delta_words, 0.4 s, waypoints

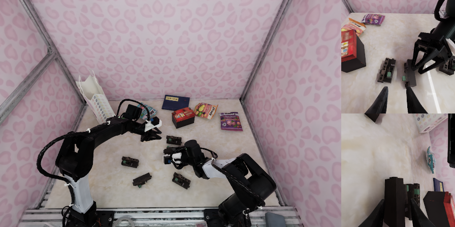R 4 826 420, -64 55 54, 0 -70 72, 41. L -69 752 484, 84 54 0, 1 -2 -100, 31. Camera 880, -1 76 65, 100 1 0

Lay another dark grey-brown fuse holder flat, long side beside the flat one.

R right 21 down 9 near 34 tipnear 6 ccw 3 tipright 3 open 1 L open 1
